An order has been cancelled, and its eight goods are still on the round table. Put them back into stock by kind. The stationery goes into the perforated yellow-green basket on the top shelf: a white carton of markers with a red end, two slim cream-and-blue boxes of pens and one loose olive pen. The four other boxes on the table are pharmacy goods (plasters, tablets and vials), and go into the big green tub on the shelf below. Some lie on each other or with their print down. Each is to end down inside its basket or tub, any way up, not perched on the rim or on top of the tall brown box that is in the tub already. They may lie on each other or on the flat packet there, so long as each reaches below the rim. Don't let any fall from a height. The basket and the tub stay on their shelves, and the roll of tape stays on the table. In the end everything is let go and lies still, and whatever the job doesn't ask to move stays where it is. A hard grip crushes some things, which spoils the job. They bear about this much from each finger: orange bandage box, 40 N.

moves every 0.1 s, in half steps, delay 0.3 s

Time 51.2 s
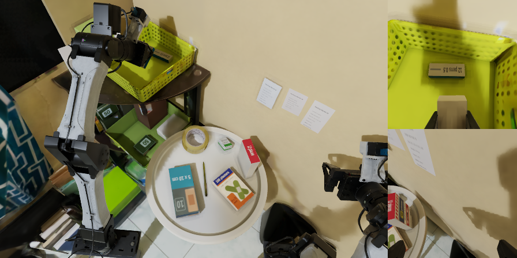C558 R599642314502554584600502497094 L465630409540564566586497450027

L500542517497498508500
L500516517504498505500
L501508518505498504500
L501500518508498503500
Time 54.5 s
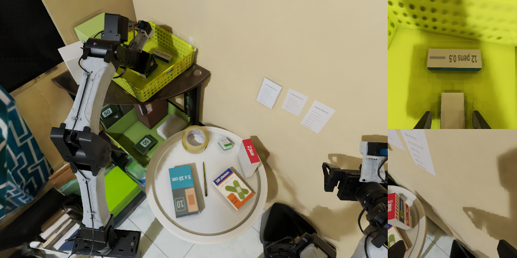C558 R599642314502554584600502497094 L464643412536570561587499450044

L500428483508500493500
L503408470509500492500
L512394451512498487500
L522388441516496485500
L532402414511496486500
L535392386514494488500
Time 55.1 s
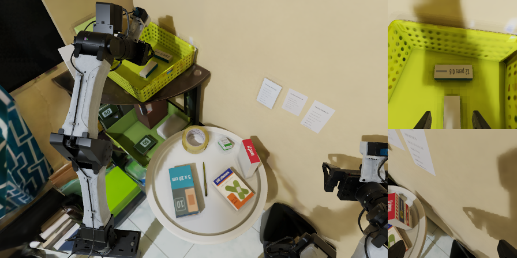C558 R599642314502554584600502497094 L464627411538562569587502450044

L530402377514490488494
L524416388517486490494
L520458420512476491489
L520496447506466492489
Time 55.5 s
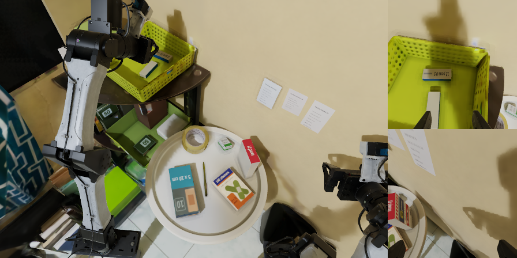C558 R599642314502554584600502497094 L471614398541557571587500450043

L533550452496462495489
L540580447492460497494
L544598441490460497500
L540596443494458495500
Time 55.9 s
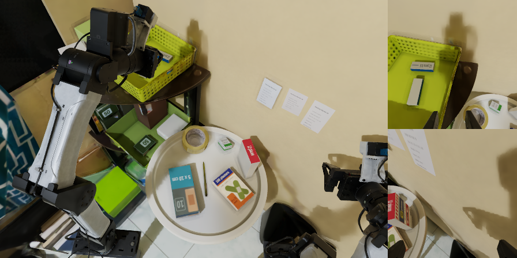C558 R599642314502554584600502497094 L478609380538554575589499455028

L538606449495456496500
L540620453494456498500
L538624453494456498500
L534620451495456496500
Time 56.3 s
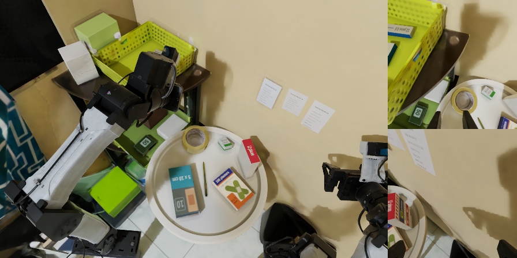C558 R599642314502554584600502497094 L489630367528563572594499465024

L534620451496458495500
L536628449495458496500
L536638449494460498500
L534640445494460501500
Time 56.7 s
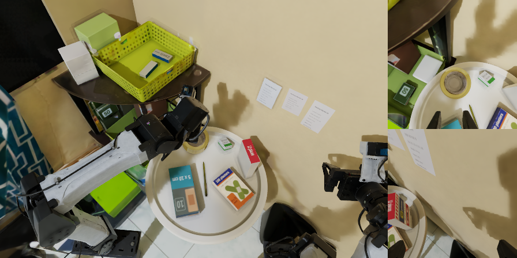C558 R599642314502554584600502497094 L498652354516569570597500477024

L530640443496462502500
L530638440496464502500
L525630444496468505500
L520622450500472507500
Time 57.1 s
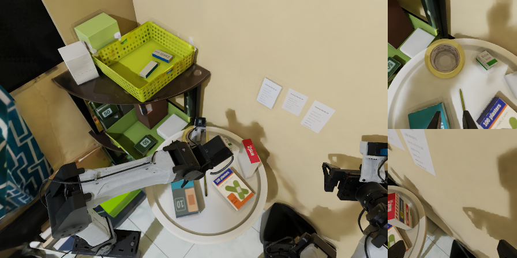C558 R599642314502554584600502497094 L507675343506574567599501490024

L509598462502478511500
L503576472503484512500
L494538491506488509500
L492510504506492505500
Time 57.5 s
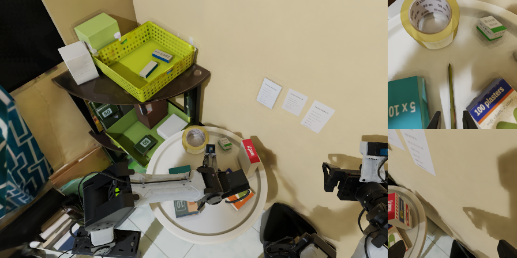C558 R599642314502554584600502497094 L514697332498577564600503500024

L490494510506494505500
L489492512508494506500
L487492510507496508500
L487492510507496508500
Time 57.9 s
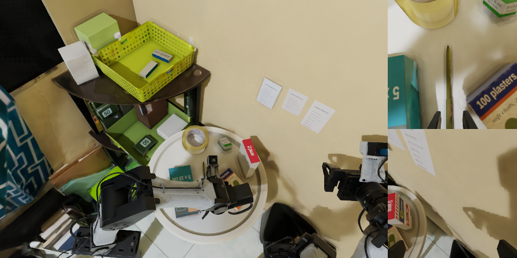C558 R599642314502554584600502497094 L515705328494578562600505503024

L484496508506496509500
L486500505504498508500
L489502502502498507500
L493504500
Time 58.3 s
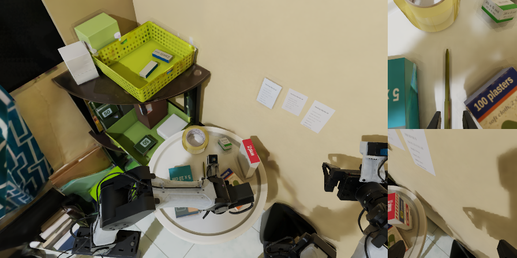C558 R599642314502554584600502497094 L515704329494577564600504504024

L496504499
hold
hold
hold
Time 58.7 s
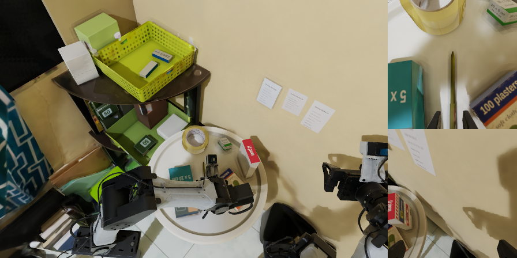C558 R599642314502554584600502497094 L514704329491575565600508506024

L502522504498502499500
L503544510
L503564512500504497500
L499574514
L500564517
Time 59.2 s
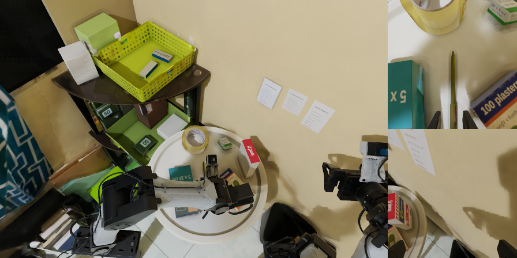C558 R599642314502554584600502497094 L514705329491575565600507506024

L504548518498504496500
L501534516
L496528512498504499500
L495522506
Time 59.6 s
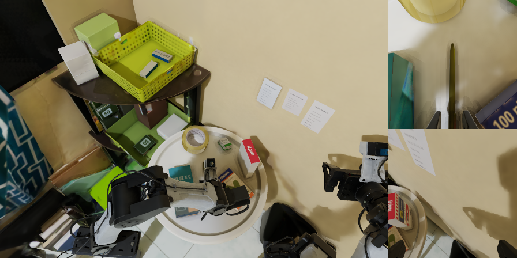C558 R599642314502554584600502497094 L513714330490575565600508505024

L496518502
L494516501
L493516500
L494516498495502504500
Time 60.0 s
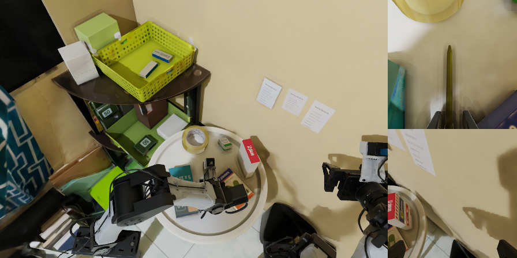C558 R599642314502554584600502497094 L514717332492575566600506505024

L492516497493502502500
L492516494492502504494
L492516494492500504494
L490516493492500504489
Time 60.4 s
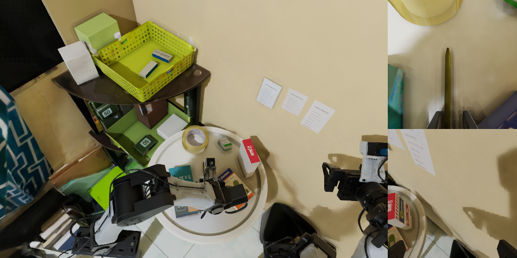C558 R599642314502554584600502497094 L514716333493574567600506504024

L488516493494500505490
L486514492492500507492
L489514492494500505495
L487494490494500505495
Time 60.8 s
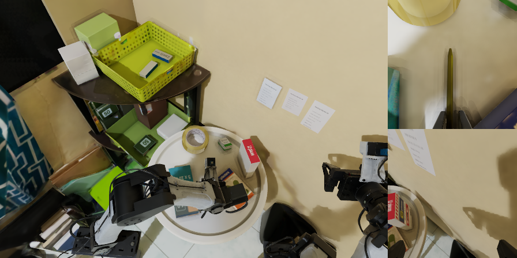C558 R599642314502554584600502497094 L515717334494574567600505504012

L486474489494500505495
L476452479494500505495
L468428473494498505504
L470424473
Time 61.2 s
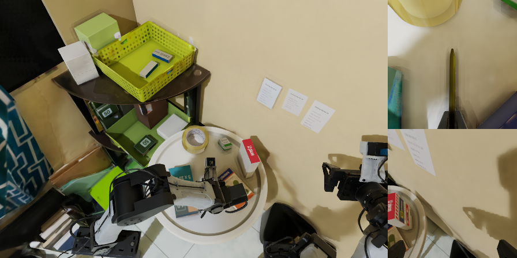C558 R599642314502554584600502497094 L514717334493574567600506504008

L480426477
L488442483503498492500
L491454486503500492500
L498460489506500492500
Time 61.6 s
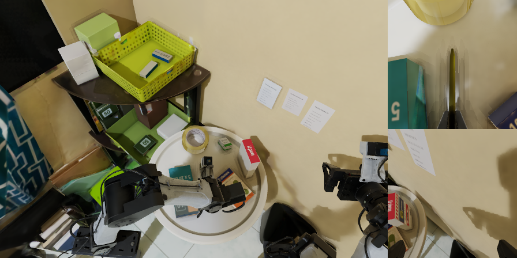C558 R599642314502554584600502497094 L509712331489577563599511503008

L506462492507500490500
L511462496507498490500
L510464497507498490500
L511462498507498488500
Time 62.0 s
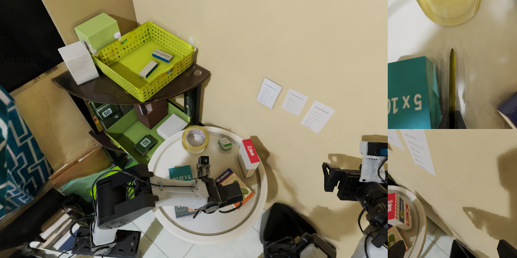C558 R599642314502554584600502497094 L506710329488577562599513503008

L513462500507498488500
L513466500508498489500
L509476502505498494500
L505488504
